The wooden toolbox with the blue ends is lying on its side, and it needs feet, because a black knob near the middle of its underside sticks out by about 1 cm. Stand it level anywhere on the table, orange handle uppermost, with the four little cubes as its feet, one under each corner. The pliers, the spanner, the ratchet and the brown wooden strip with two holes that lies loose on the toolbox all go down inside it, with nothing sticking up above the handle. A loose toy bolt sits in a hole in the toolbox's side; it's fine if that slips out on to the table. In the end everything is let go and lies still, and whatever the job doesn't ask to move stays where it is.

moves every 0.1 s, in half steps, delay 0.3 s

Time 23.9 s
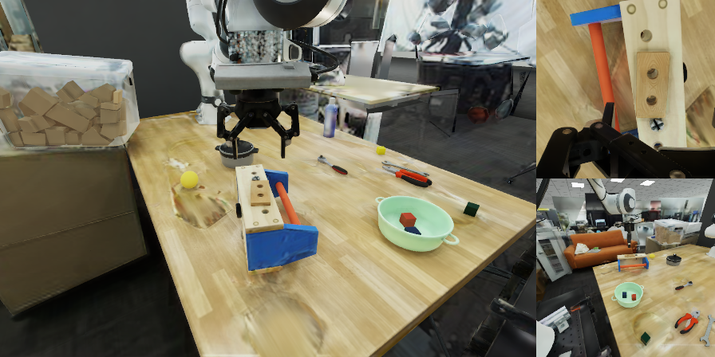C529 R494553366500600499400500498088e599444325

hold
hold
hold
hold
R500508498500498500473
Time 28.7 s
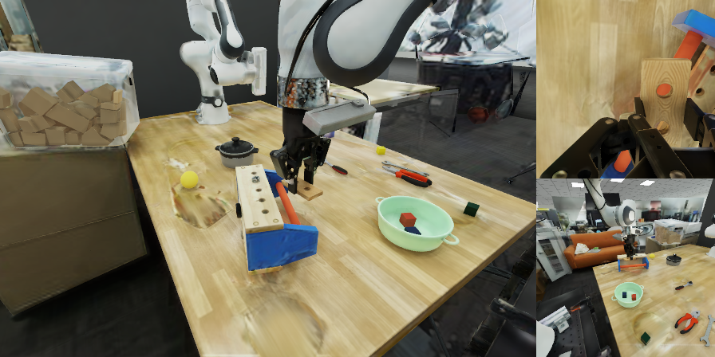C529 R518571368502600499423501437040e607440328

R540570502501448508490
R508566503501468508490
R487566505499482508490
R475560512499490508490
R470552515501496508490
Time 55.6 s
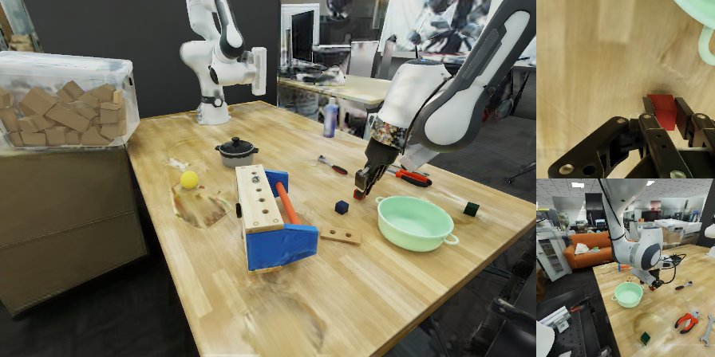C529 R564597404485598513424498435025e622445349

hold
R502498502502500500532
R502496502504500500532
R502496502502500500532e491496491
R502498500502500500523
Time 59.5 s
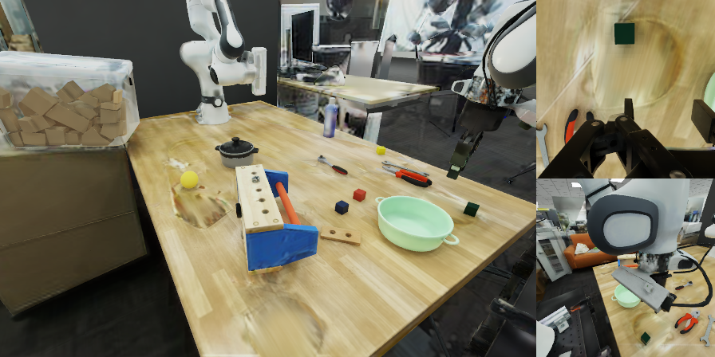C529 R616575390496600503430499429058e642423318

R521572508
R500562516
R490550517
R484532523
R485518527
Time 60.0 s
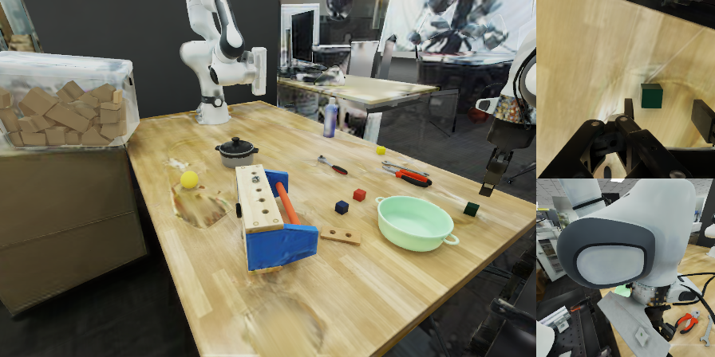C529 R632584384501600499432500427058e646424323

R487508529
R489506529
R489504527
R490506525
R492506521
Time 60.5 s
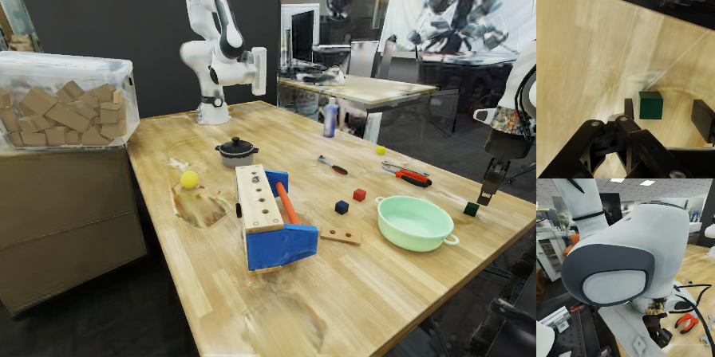C529 R632589384500600498432499427058e648427329

R495506514
R497504508
hold
hold
hold
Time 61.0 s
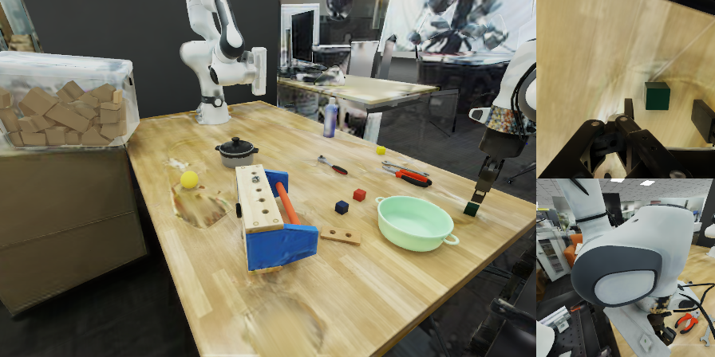C529 R631589387500600500432500427058e648427331

hold
R500498498
R500498498
R500498498
R500498498
R502498498
R502498498
R500506498
R500512498
R500528498
R498544498
R498554496
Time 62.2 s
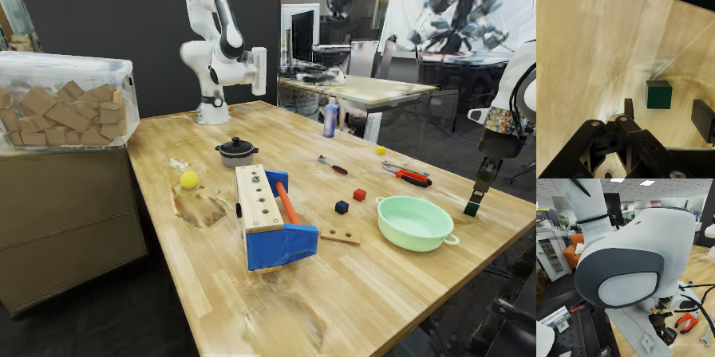C529 R630590387500600500432500427058e648428332

R496558498
R496550500
R498542504
R499530506
R499522506
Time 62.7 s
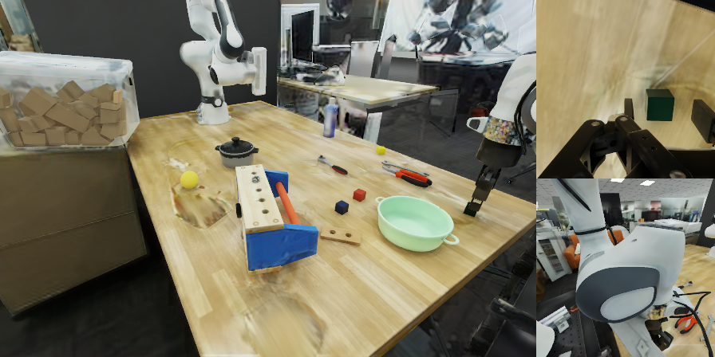C529 R631595386501600500432501427058e647431337

R499514506
R500510504
R500510504498500500460
R502508504498500500460
R502508504498500500460
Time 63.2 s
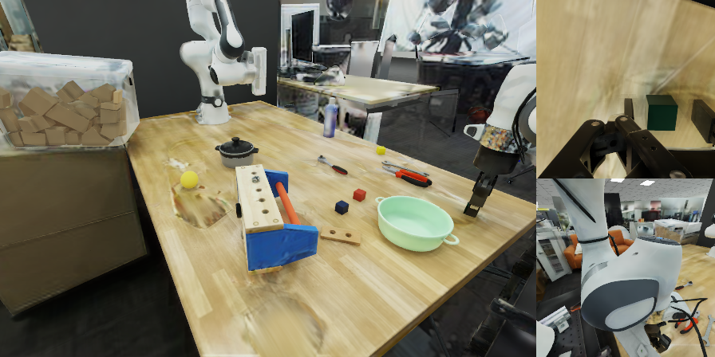C529 R630599386500600500432500427058e646434342

R502506502498500500460
R502504500498500500466
R502502498500500500475
R502502498500500500475
R502502498500500500475
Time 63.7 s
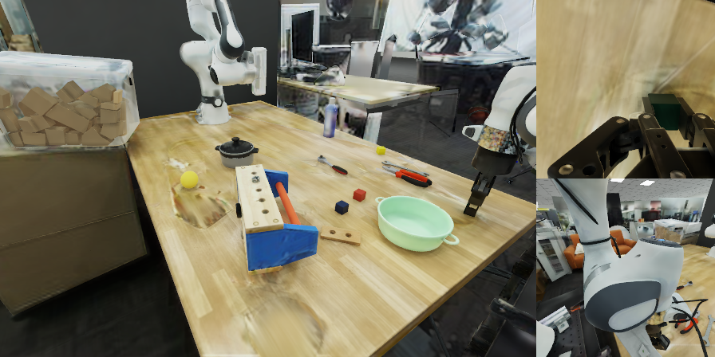C529 R630600387500600500432500427026e646434343

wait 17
R501492494
R501484492
R488464497
R476442502
R442428523
R413416546500502498490
R385416568
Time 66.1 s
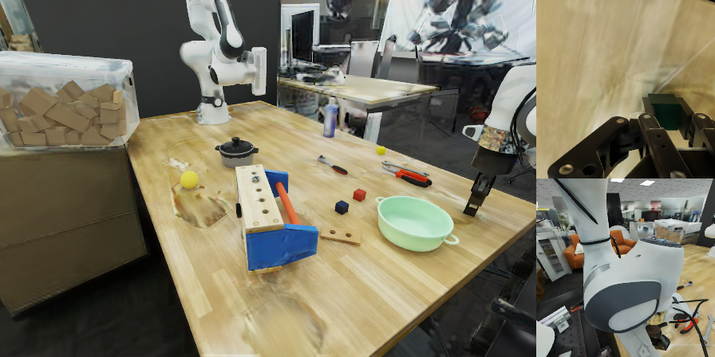C529 R630599387500600500432500427026e646434342

R364420580498504496490
R351434585
R343446586498506498490
R339466585498506500490
R337484585496506500490
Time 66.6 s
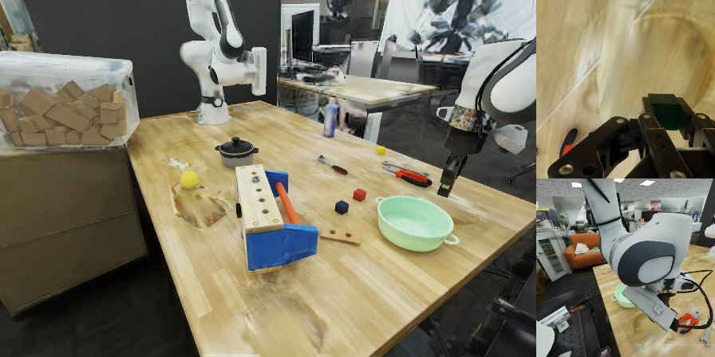C529 R613589397500600500431500428026e643432338

R335498587494506501490
R335504591494506499490
R334506595496504500490
R334504597496504500490
R334504597
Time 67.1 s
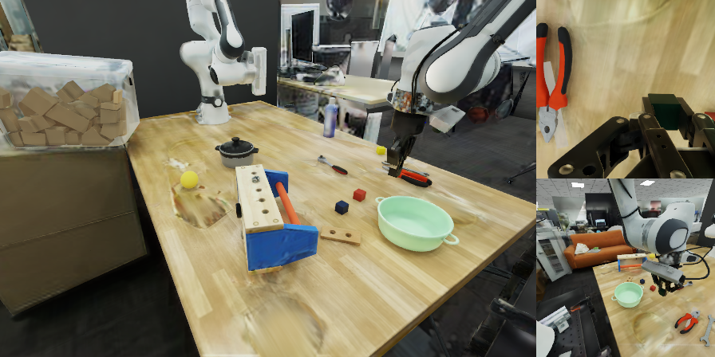C529 R585584413500600501429501430026e634438344

R334502599496504498490
R334502599
R332502599498504498490
R345506590
R358510581498504500490
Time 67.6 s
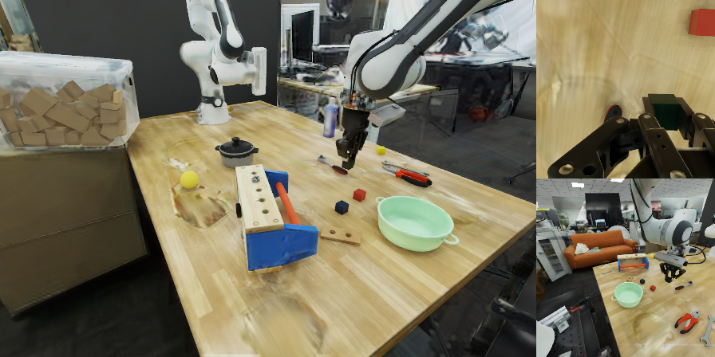C529 R557586429500600500427500432026e622454356

R392518562
R417524548
R447528531
R464528519
R475518508
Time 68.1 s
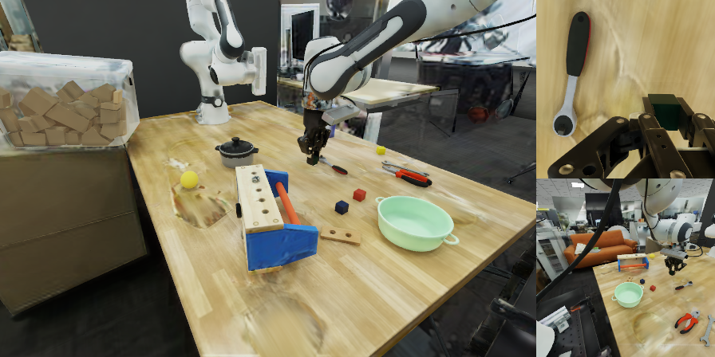C529 R534590443501600501426501433026e609476362

R480510502
R482498498
R482492496
R482488494
R485490493
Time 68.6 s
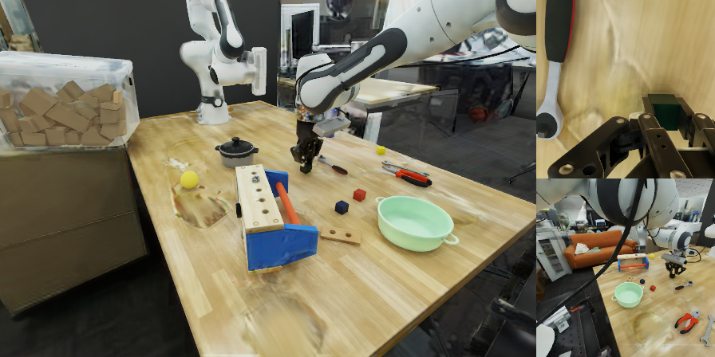C529 R530599446501600500425501434026e605489363

R485492491
R487494491
R487494491
R487496491
R487496491
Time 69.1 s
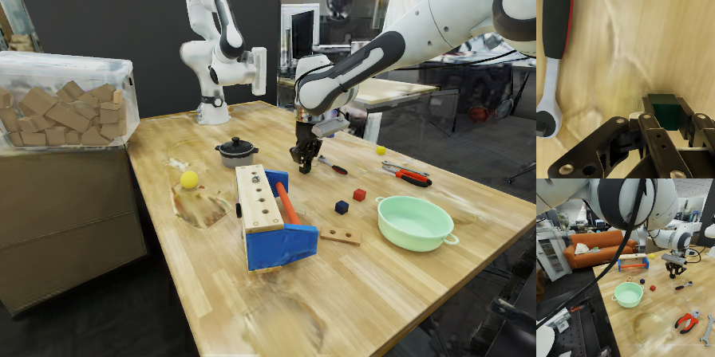C529 R530600447500600501425501434026e605491363

R487496489
R487496489498498500532
R487496489498498500532
R487496489498498500532
R489492493498500500523
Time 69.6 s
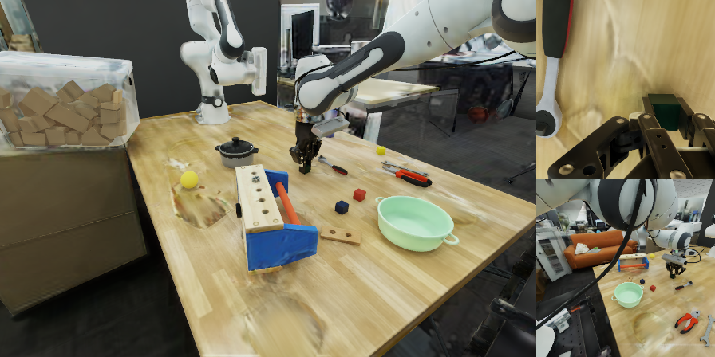C529 R530600447501600501425501434026e604491363

R490484497498500502513
R496480500
R500484500
R500490496
R501494494
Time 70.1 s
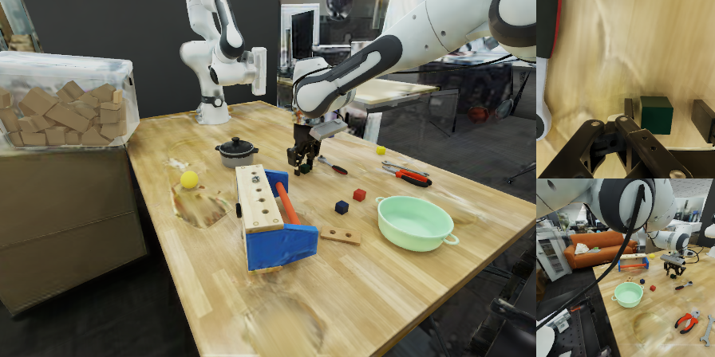C529 R528601446501600501425501434057e603492363

R501496492
R501496492
R501496494
R503496494
R502498496
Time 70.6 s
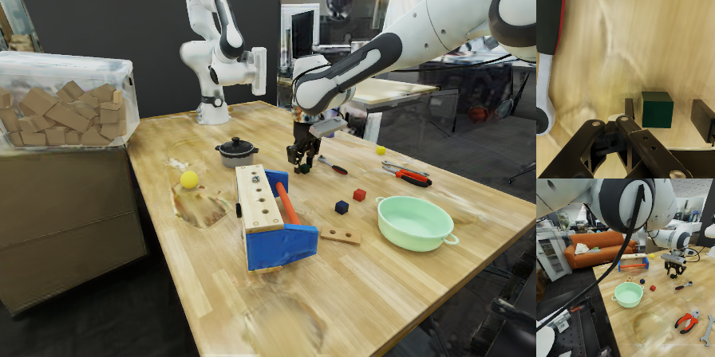C529 R528600446501600500425501434057e603492363

R504500496
R504500496
R504500496
hold
hold
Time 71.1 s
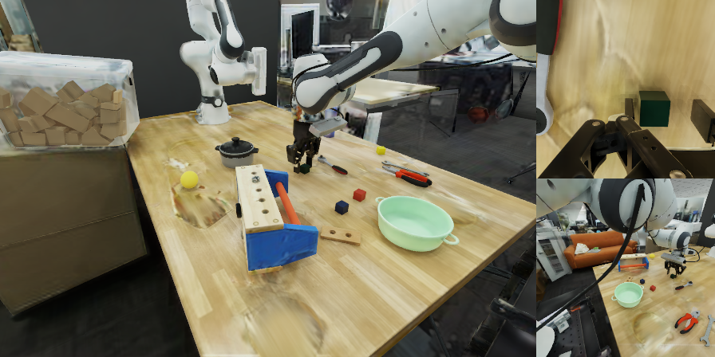C529 R528599446500600500425500434057e604492363

hold
hold
R498502502
R498502504
R498502504
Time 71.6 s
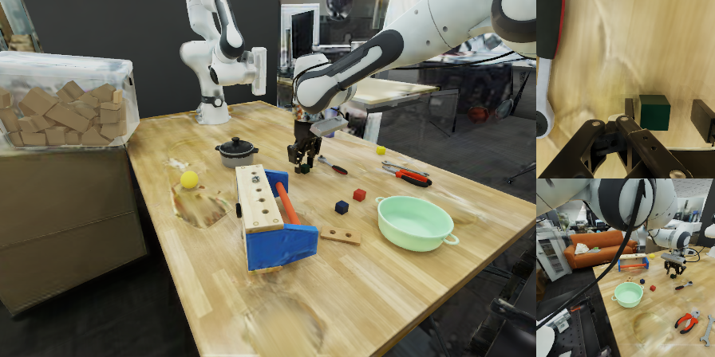C529 R528599445501600499425500434057e604491363

R498502504
R498502504
R498502504
R500490502
R500478498
R516456501502504500500
R532436505502506500500
R570434523500518500505
R603438538500528498505
R635454555500538498500
R655468565500544498500
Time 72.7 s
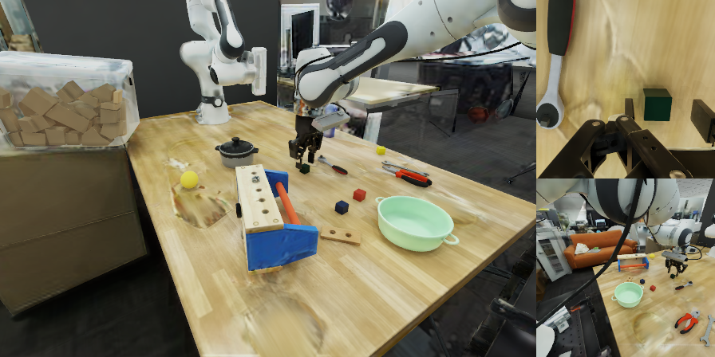C529 R530594447500600500424500435057e606486363

R662476567500546498500
R660480567500548498500
R656478567500548498500
R650476566502548498500
R648474568502548498500
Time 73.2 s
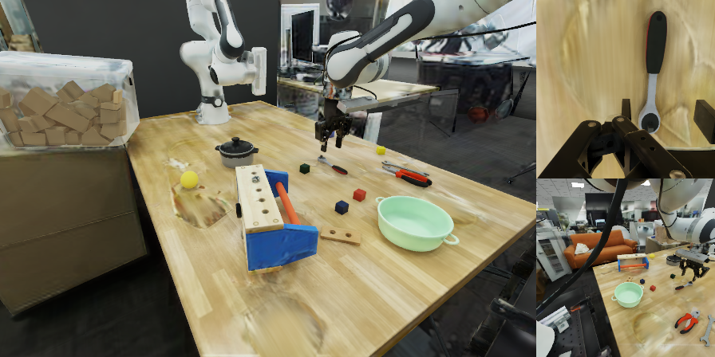C529 R556586460500600499412499453062e617476366

R646474568500548498500
R642476570500548500500
R640478571500548498500
R615496561498540498500
R589514553498534498500
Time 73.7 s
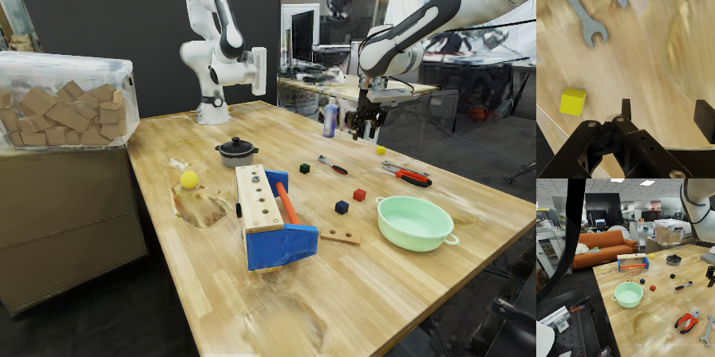C529 R587582474499600500402499481062e629473370

R545544536498522498500
R514566525498514498500
R493564515498508498500
R487554515500506498500
R484532517
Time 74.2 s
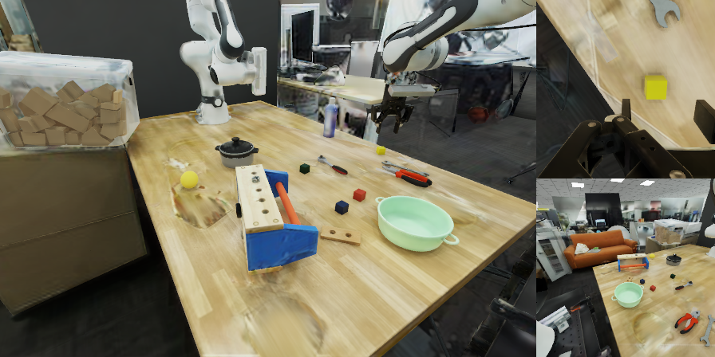C529 R609582483499600500400499501062e636476372

R484516521
R486506521
R486504519
R486506517
R487506515
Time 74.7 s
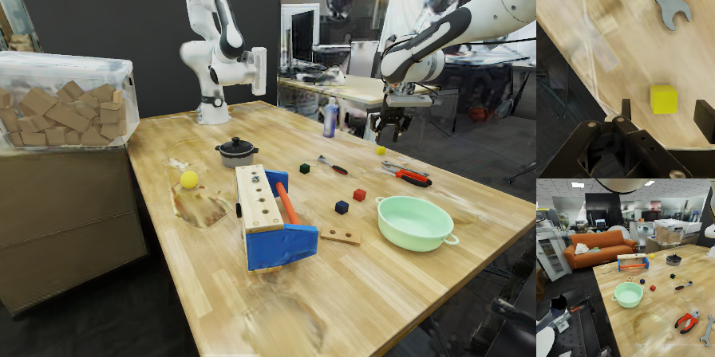C529 R610589482499600498400499503062e636481374

R489506513
R495504512
R501500510
R503498506
R506496501
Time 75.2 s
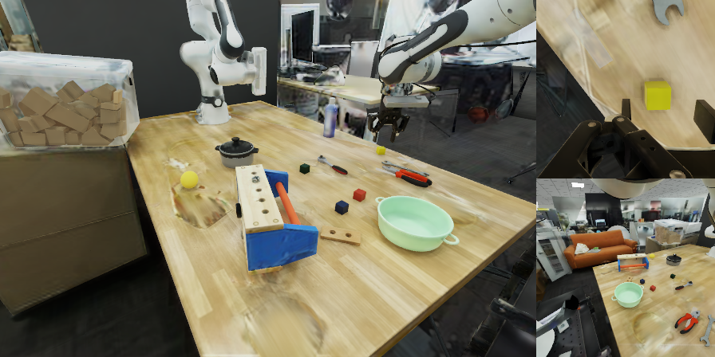C529 R608590484499600499400499504062e635483374

R504496496
R503496494
R503498494
R503498494
R500498496
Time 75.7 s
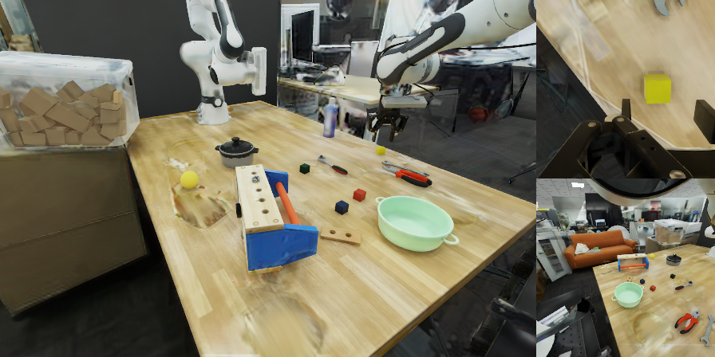C529 R608590485500600501400500505062e635485374

R500498496
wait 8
R498506496498496500500
R498514496
R496530496500492500500
R496544496500488502500
R496554498500488502500
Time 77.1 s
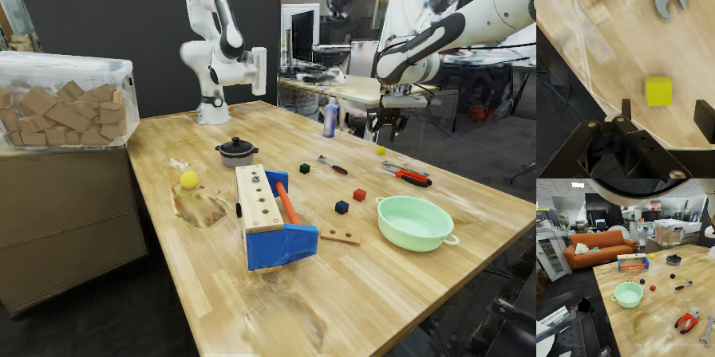C529 R608590485500600499400500504062e635485374

R496560502502492502500
R497552508504494502500
R497542512506496503500
R497530516506496503500
R497522516506496503500
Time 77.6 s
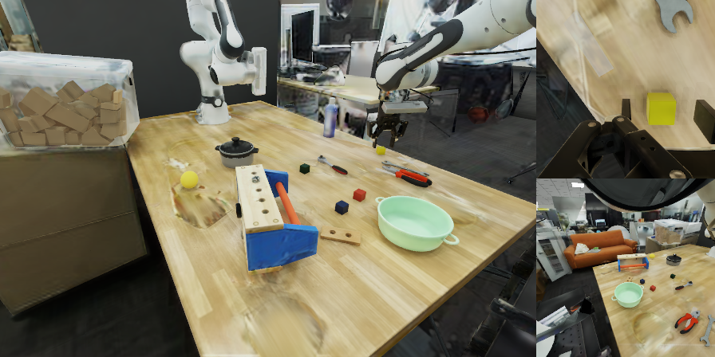C529 R608596482501600497400501501062e635486375

R494518518508496503500
R494516518508496503500
R494516518508496503460
R497516516506496503460
R497516514506496503460
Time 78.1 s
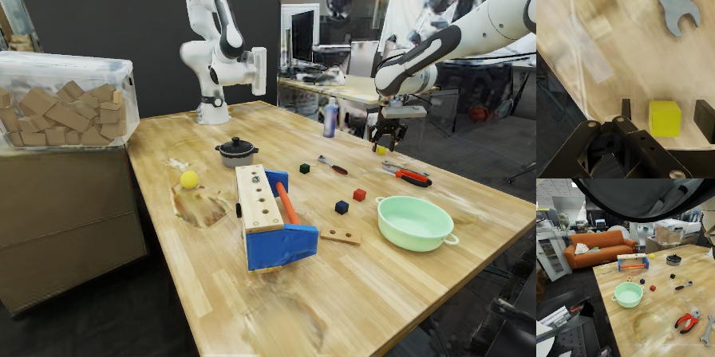C529 R608599481501600496400501500062e635488375

R497516514506496503460
R497514512504498502462
R499510508504498502472
R499508508502500502475
R500508504502500502475
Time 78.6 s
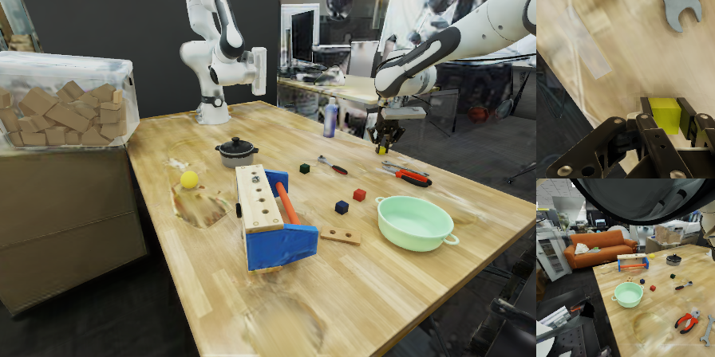C529 R608599482501600498400501499027e635489375

R500508502500500502475
R500508502
R500508502
R500508502
R500508500
R500508500
R500508500
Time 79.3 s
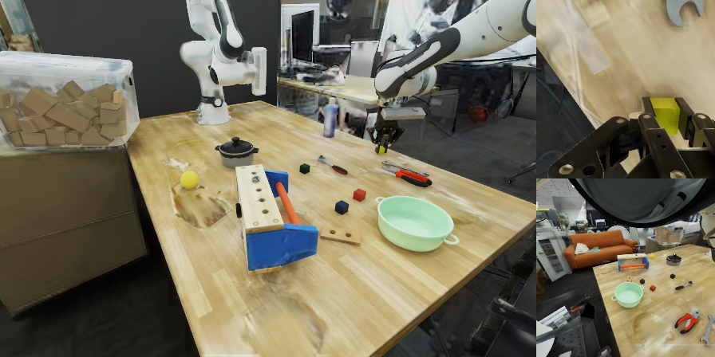C529 R608599483501600500400501498026e635489375

R500508500
R500508498
R500508498
R500508498
R500508498
R500508498
R500508498
R500508498
R500508498
R500508498
R500508498
R500500496
R503490492
R492470483
R480452474498496502490
R444436453498490502490
R416422436498482500490
R385418415498476498490
R371422402496472496490
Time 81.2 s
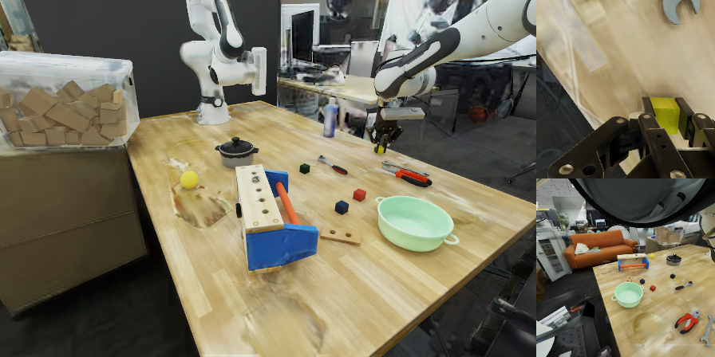C529 R606599483499600501400499497026e634488375

R365430393497470494490
R369436393499470494490
R373442396499470494490
R377448400499470494490
R379454402499470494490
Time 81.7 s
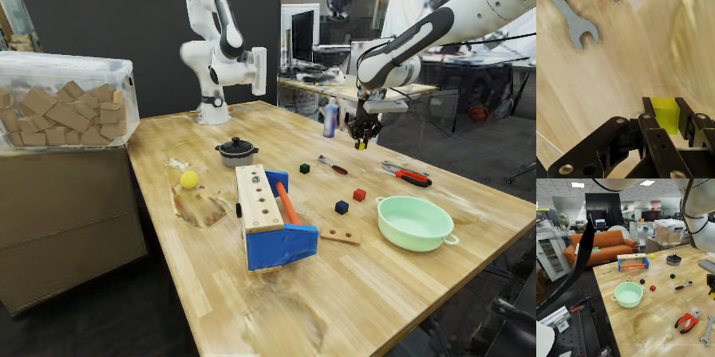C529 R581590472497600500402498481026e627478371

R378458404501470494490
R378462406501468494490
R376464406501468494490
R376466410501468492490
R375468414501470492490
